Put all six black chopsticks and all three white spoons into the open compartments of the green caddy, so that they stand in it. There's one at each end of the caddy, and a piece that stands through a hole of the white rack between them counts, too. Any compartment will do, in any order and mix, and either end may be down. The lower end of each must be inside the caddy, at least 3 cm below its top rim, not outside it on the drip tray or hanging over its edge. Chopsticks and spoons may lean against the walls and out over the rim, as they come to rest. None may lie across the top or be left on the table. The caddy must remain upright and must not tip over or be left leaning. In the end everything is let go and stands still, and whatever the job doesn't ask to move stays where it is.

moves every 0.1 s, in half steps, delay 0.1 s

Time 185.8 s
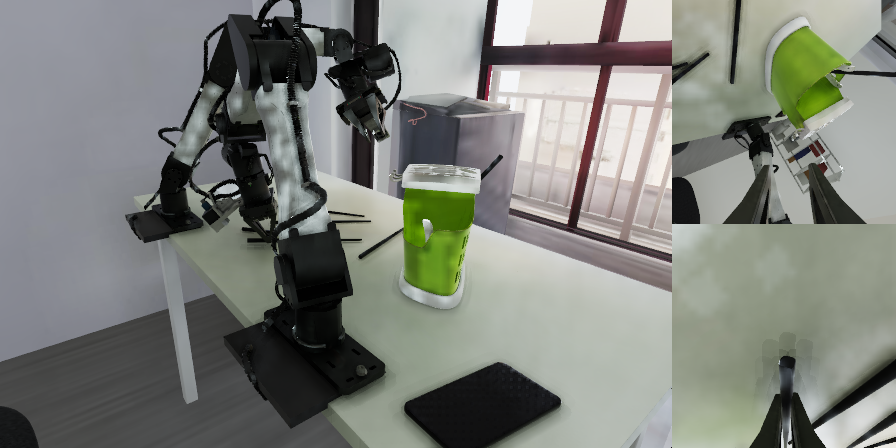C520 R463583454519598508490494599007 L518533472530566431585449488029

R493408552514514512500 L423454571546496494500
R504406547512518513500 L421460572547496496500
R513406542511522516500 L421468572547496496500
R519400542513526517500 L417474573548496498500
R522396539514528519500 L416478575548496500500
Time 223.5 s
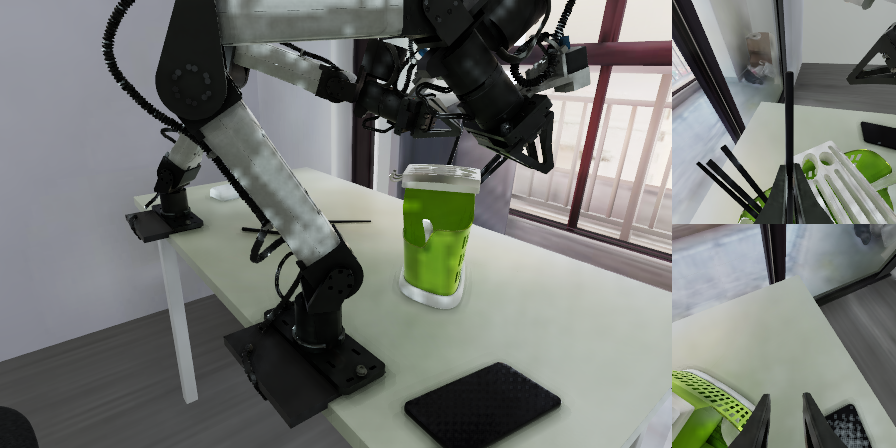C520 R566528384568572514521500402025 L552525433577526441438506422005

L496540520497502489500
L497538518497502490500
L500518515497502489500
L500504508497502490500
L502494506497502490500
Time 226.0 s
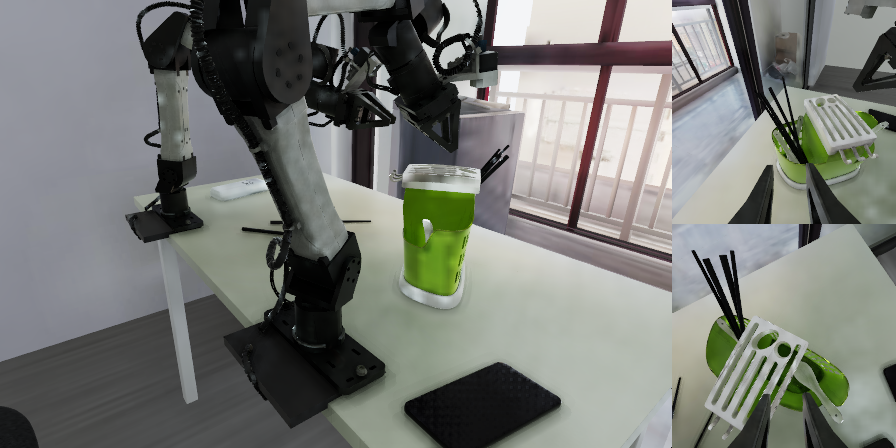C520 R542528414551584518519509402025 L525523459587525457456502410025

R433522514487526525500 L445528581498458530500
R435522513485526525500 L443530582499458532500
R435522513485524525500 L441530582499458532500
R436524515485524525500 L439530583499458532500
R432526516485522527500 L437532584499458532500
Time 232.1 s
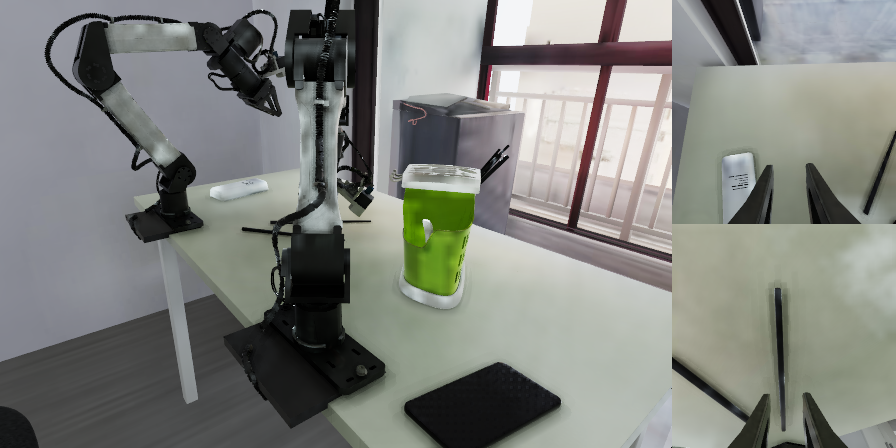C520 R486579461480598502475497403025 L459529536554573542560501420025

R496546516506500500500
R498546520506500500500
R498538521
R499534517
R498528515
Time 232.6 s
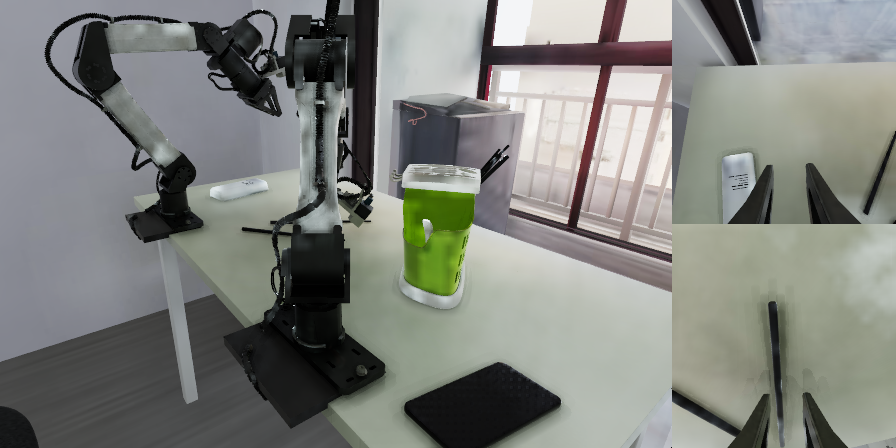C520 R486584461480598504475499403025 L459529536554573542560501420025

R498524513
R499522511
R498522509
R498522509500500500495
R498518507500500500495
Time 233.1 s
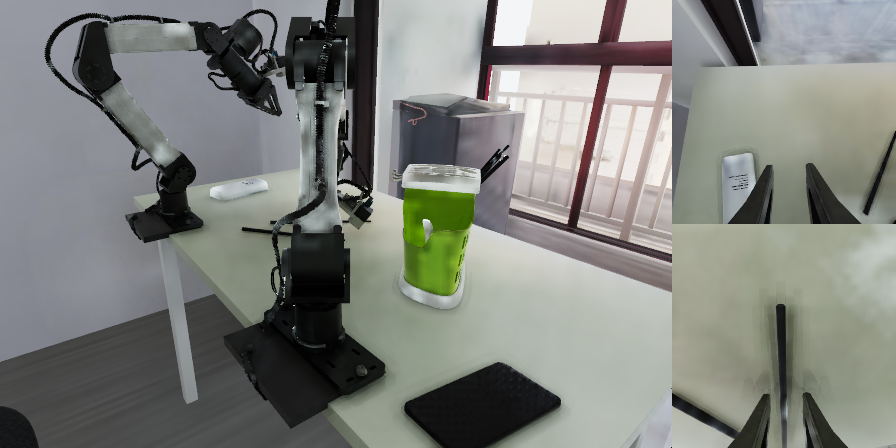C520 R486585462480598505475500403024 L459529536554573542561501420025

R499510504500500500492
R499506502500500500492
R498506501500500500492
R500506500499500498494
R500506500499500498495
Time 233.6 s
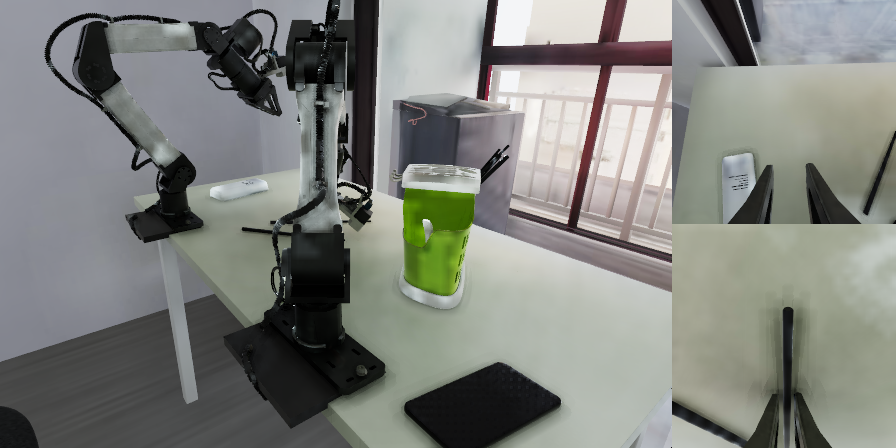C520 R486586463479598505475500403011 L459529536554573542561501420025

R500506500499500498495
R502506499499500498495
R502506499499500498495
R502506501
R502506499
R502486520501500498506
R504466541505500496500
R507446558509500495500
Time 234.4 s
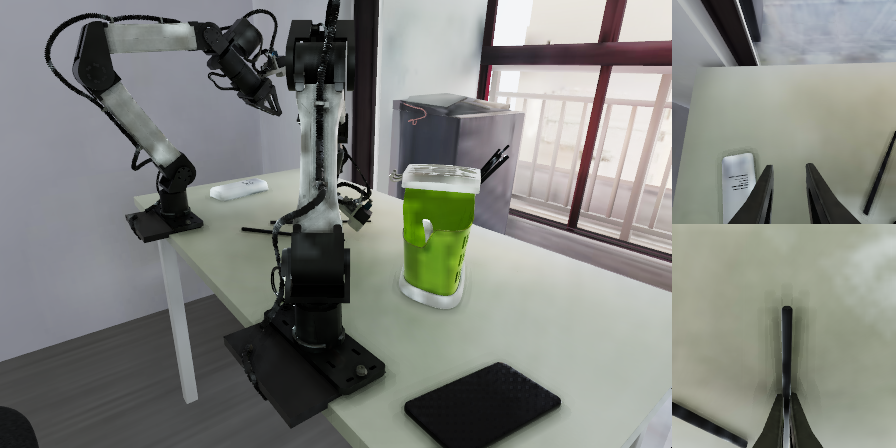C520 R485586464479598505476500403005 L459529536554573542561501420025

R511424564511500495500
R518410553510502493500
R524406545509502489500
R533408532506502484500
R539410526504504480500
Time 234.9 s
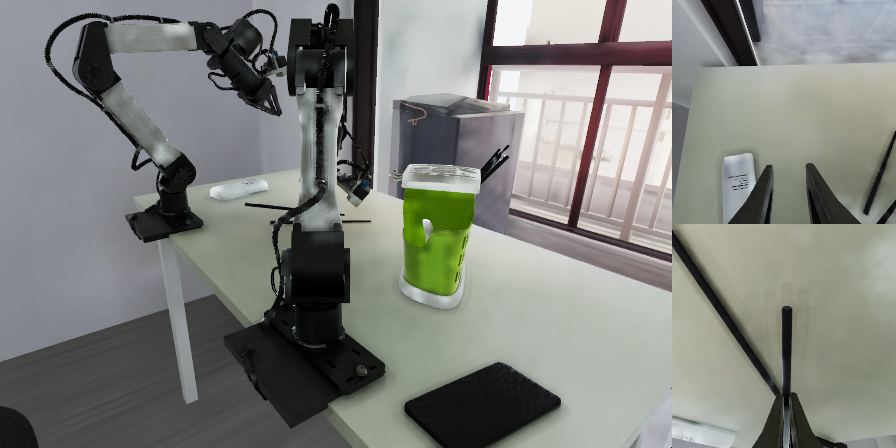C520 R486575478481597515476510403005 L459529536554573542561501420025

R548408519506504477500
R555406515505504475500
R563406508506506471500
R568406503507506469500
R574410495506506465500
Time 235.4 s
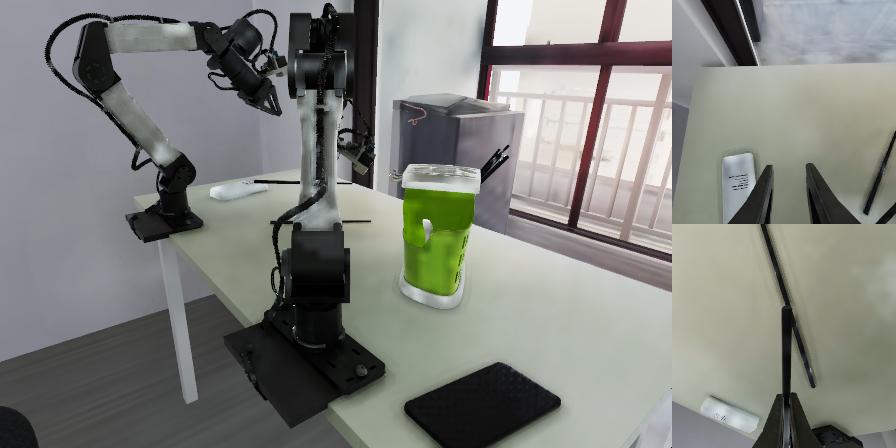C520 R490560485491597522476520405005 L459529536554573542561501420025

R581408490506508463500
R588402488507508462500
R595400482509510460500
R599402475506510458500
R600398470508512456500
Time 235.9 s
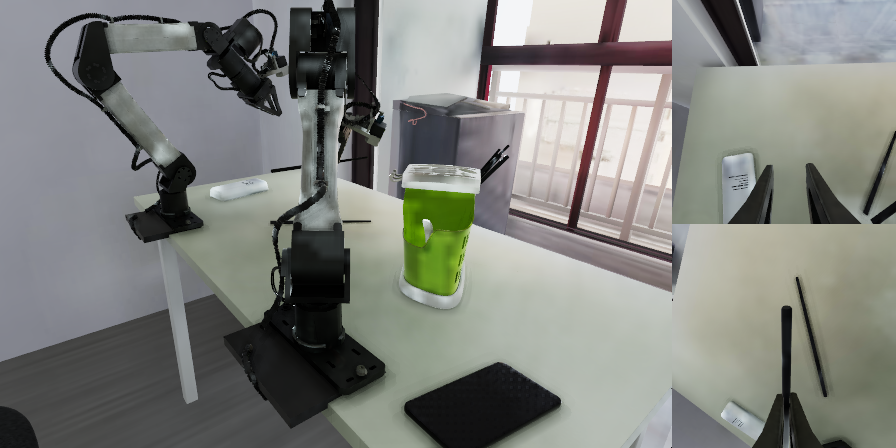C520 R500549487509596527478528407005 L459529536554572542561501420025

R598390466510510455500 L519500480499502502500
R599386462510512455500 L537502457497504505500
R601378455512512455500 L553508440495508512500
R582386461512510465500 L537518457494504514500
R580380455514510462500 L530530462492500521500
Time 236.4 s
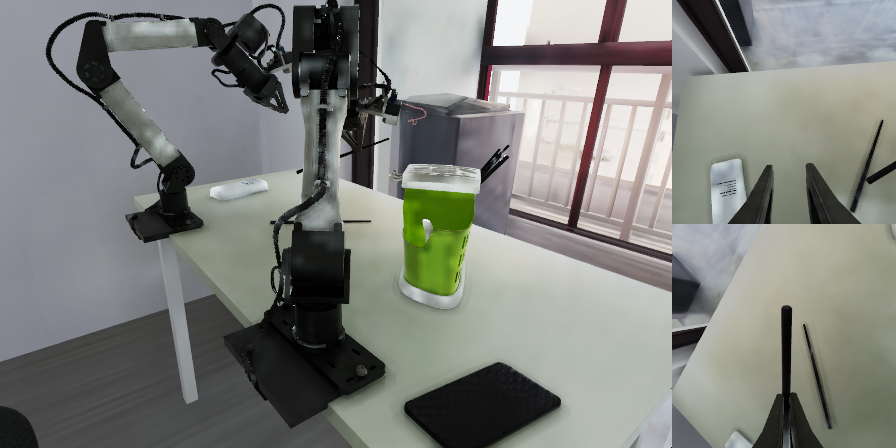C520 R512542485529592526480532407005 L465527529557572538555501416025

R583372450513510461500 L531534457492502528500
R572380453515508466500 L524528462492504523500
R578372447514510464500 L527534457491506526500
R582368440514512462500 L525540453490508530500
R569382446513510467500 L522536462493506527500
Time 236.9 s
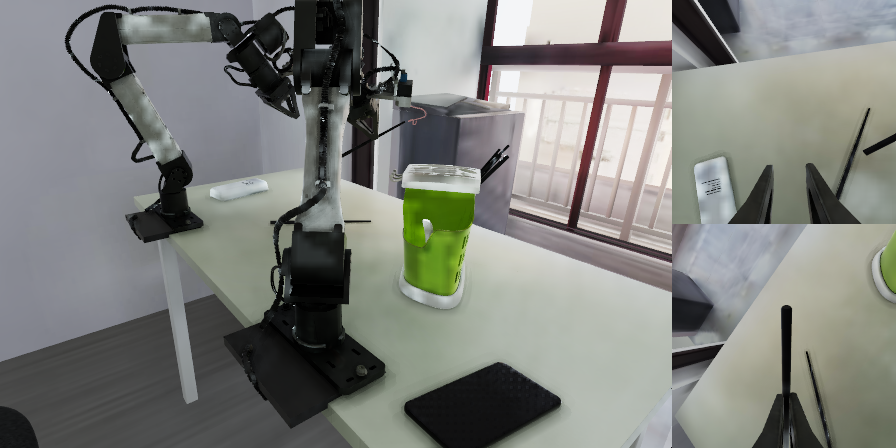C520 R521534482543587526483535408005 L473529522552579532550503413025

R574378440512510463500 L526544455492510529500
R578374433511512461500 L523550451493510533500
R568386440509510466500 L519540459493508527500
R574386432508512464500 L522548454493510531500
R575386423505512461500 L519554452493512533500
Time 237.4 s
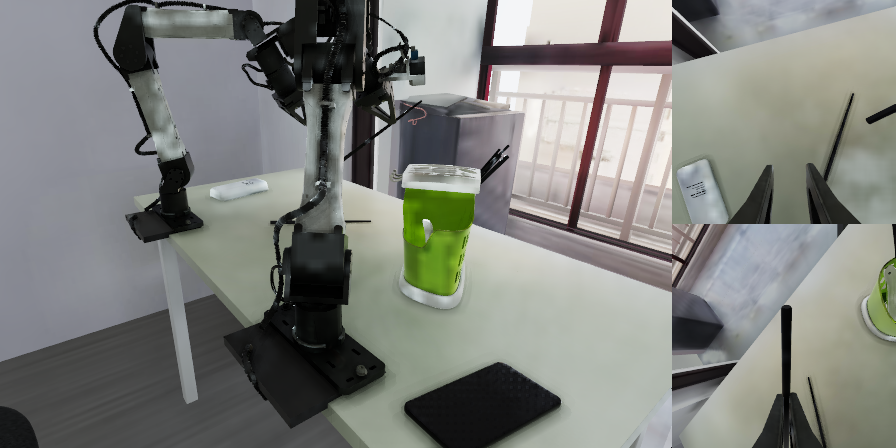C520 R530526477555580525486539409005 L481533513544587524542504409025

R583378415504514457500 L532562440491516538500
R568390421504514465500 L517556451493514531500
R568392419502514464500 L513562452491514534500
R568398413499514463500 L514562448489514534500
R573394401496516459500 L525574436486520538500
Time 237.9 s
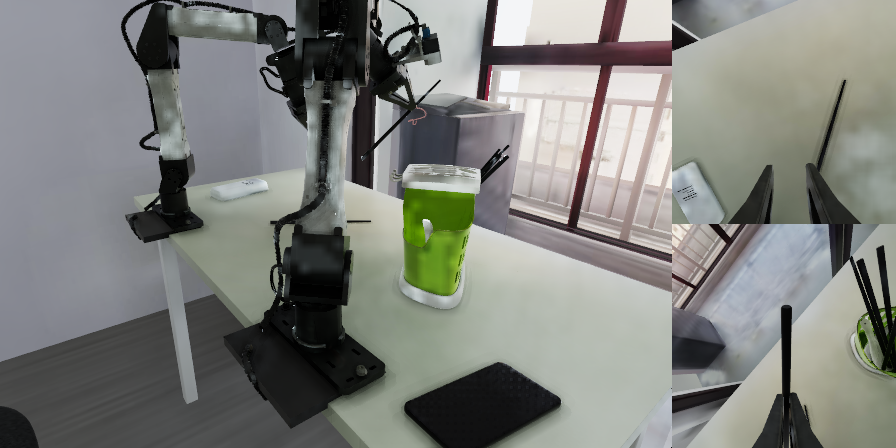C520 R539517471567571521488538408005 L488540506533592518533507406025

R561402411500514465500 L510568449489516533500
R562396413500514465500 L503570449490516536500
R562400408497514463500 L505570448490520536500
R570402398492516461500 L516582441489524541500
R571404387490516461500 L509600439487528546500
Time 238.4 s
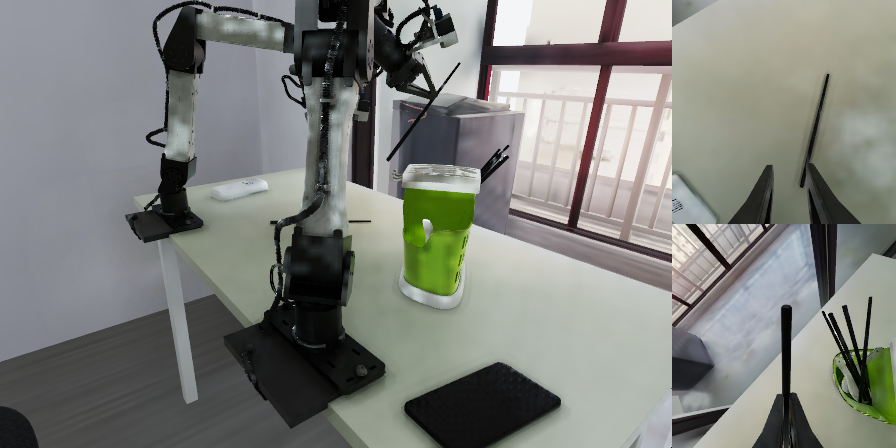C520 R548512460577563512489532406005 L497548499523597511525505403025

R568404386489516462500 L502604443487528548500
R550412408495512468500 L487576456490522536500
R543420414493510471500 L482570461491518532500
R538430418493510475500 L479564465494516529500
R539436413493510475500 L483572465494514529500
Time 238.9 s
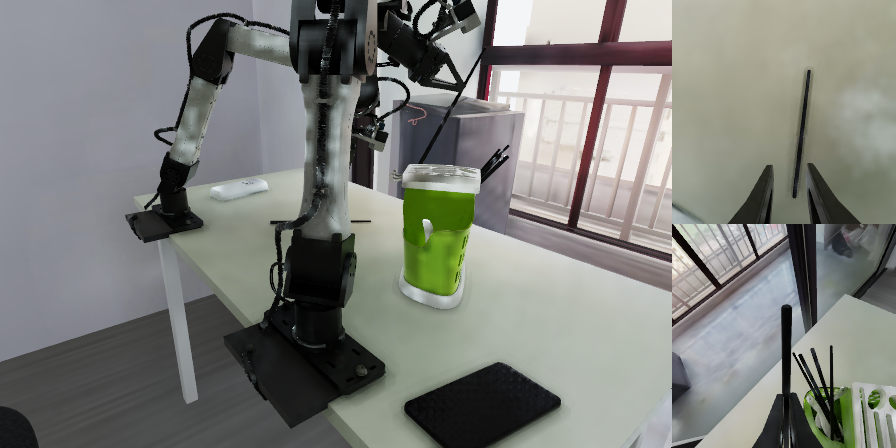C520 R557508448584555502489522403005 L503561493510599504514503401025

R532432426498510478500 L478566469495512526500
R525434430500510479500 L475560474496510522500
R521436437502508480500 L477552478497508518500
R520444435501508483500 L477556478497508518500
R520442435501508483500 L475562478498508520500
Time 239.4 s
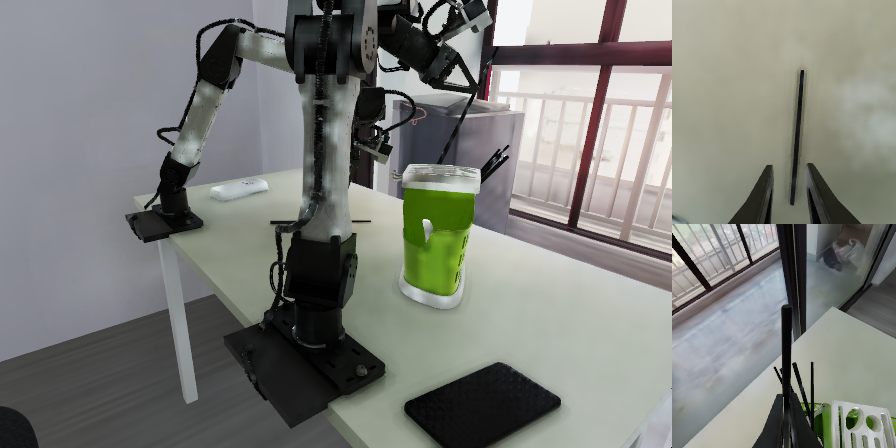C520 R560508442585552497489514402005 L504566491506600503511502401025

R520438440503508482500 L471568479498508521500
R516440443503508482500 L469568480498508521500
R516442443504510484500 L466566479498508521500
R516442443504510484500 L469564480498508521500
R513440446506510484500 L467558481498508521500
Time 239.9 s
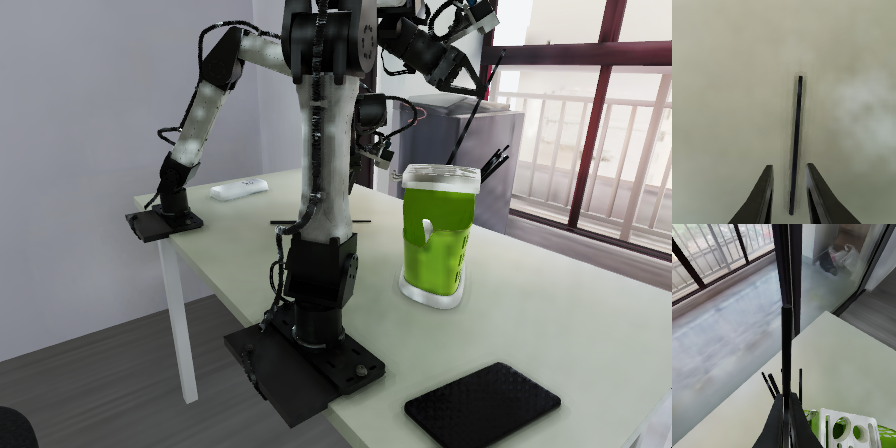C520 R563509438585552495489509401005 L505570490506600502511502401025

R510440449507508483500 L467554481498508521500
R507438454509508483500 L463550482498508520500
R508438456509508483500 L463548482498508520500
R508436456510510484500 L463546482498506521500
R508438456510510484500 L465542481498506520500
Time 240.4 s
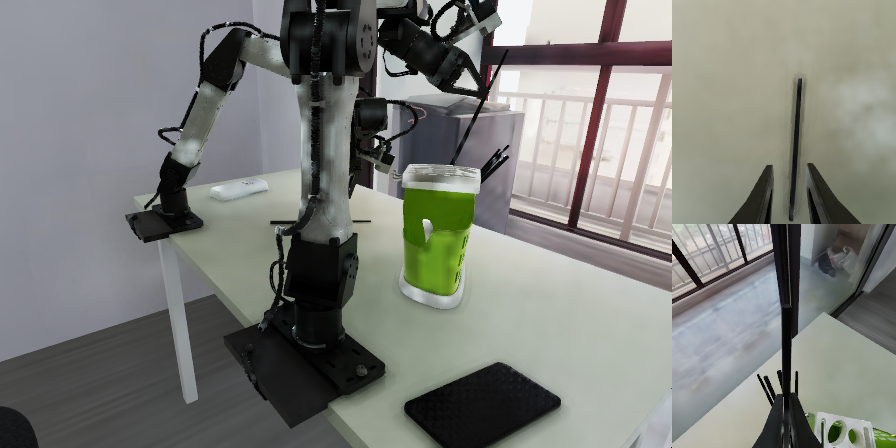C520 R563509437586551494489508401005 L505572489506600502510502401025

R505444461510508484500 L470536484497506518500
R502454472507506489500 L474526491498504515500
R500474487504502493500 L483512499498502509500
R502494499 L488502502
R502502506 L490500501
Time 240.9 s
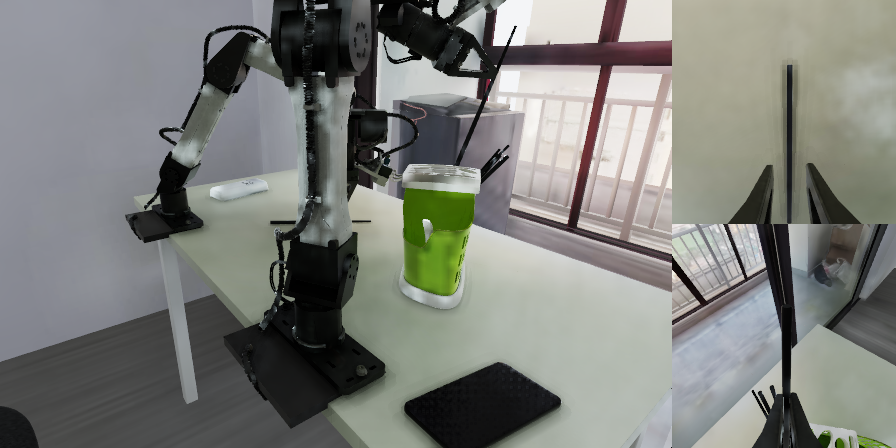C520 R564501431589545493486513402005 L502577487500600501507501400025

R502504506 L492498502
R502504506 L494498502
R501504504 L497498503
R501504504
R501504504
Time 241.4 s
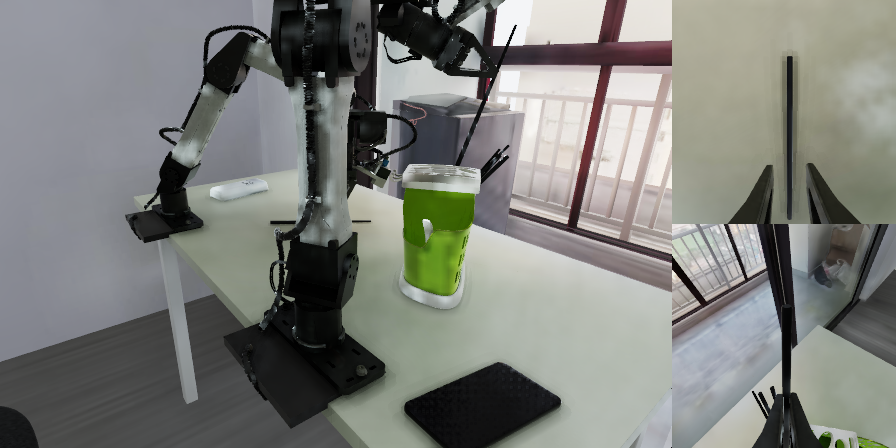C520 R564501432589545493486513402005 L501577487498600501507501400025

R501504504
R501504502
R501504502
R499504502
R499504502
R499504504
R499504502
R493526506 L504508499
R486550510 L506518498
R479576515 L506530498
R473584514 L510538499
R468576518508502498500 L516544499
